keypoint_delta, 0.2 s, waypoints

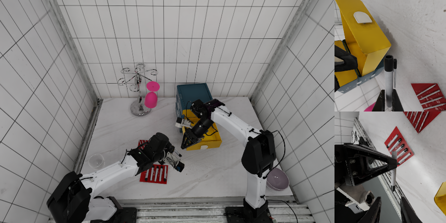R 88 714 387, -59 70 -40, 50 71 50, 31. L 28 751 392, 52 66 54, -47 75 -46, 9. Camera 906, 0 77 64, 100 -1 0

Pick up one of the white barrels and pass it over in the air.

R500500500502503503498497498 L506490503514487503505499494
